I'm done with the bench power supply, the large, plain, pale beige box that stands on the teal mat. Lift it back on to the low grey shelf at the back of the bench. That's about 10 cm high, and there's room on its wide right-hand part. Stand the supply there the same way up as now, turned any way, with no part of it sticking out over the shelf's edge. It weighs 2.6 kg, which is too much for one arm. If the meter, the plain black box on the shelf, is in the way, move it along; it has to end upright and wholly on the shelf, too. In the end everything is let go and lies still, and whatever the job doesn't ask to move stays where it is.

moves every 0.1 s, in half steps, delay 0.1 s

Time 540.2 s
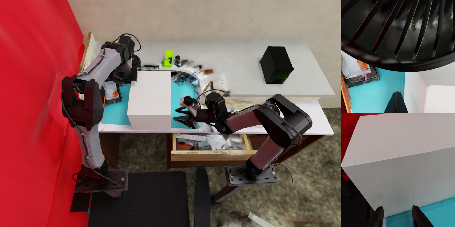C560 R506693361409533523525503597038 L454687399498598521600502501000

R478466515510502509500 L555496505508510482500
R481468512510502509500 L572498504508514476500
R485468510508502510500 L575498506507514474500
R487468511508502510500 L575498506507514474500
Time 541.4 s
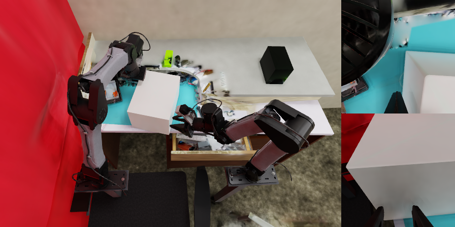C560 R503694350411535528531502595038 L467686401506597525597500477000

R486450475510518515500 L618518457485558482500
R489450476511518517500 L618520451483558483500
R491450476511518517500 L624520444483560483500
R491450478509518518500 L628522436480560482500
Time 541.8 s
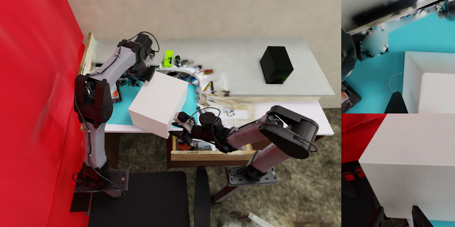C560 R502694343413536534536500593038 L476686402511596524590501457000

R493448481509520518500 L625522429478560483500
R492448486509520518500 L621524424475558486500
R493448492509522518500 L619524418473558487500
R494448496507524519500 L615524415474558488500
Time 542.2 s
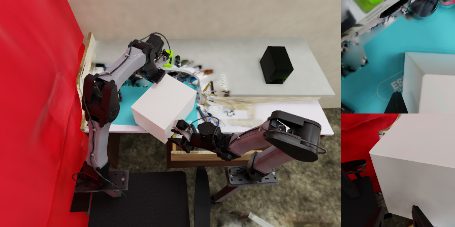C560 R501694336414536536539499592038 L489686400516596521578500438000

R495450498507526519500 L614524412474558488500
R496450501507528519500 L612524406472558489500
R497454508506526517500 L602524408473552491500
R499454513506524517500 L588524411471546492500
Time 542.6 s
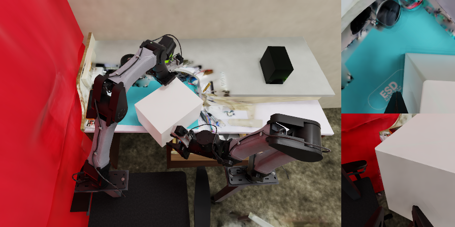C560 R500694331416536541543498590038 L501686396520597517563500423000

R500458517506520517500 L554518439481530495500
R501460519506516515500 L522512468488516496500
R501464519503512514500 L501508491496506500500
R499468515503510514500 L490504508503500501500
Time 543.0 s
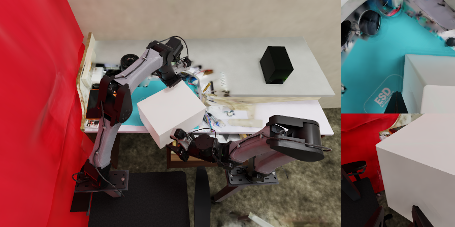C560 R499694330417535542544497590038 L505686395521597515558500419000

R511464511502502512493 L474480510505502496500
R523462504502496510493 L457456510506502489500
R522466502501494508500 L462456506506504489500
R530478495499484503500 L442442501512506480500
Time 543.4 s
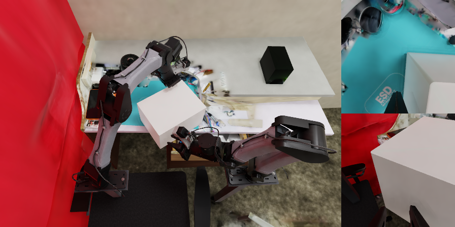C560 R502689331416531544546499589032 L501687396520597514559500419000

R541492491498476494500 L435432493518510469500
R543496490497474493500 L442434488519514467500
R544494487498472494500 L447432490526514462540
R544504485497468493500 L454442486530516461540
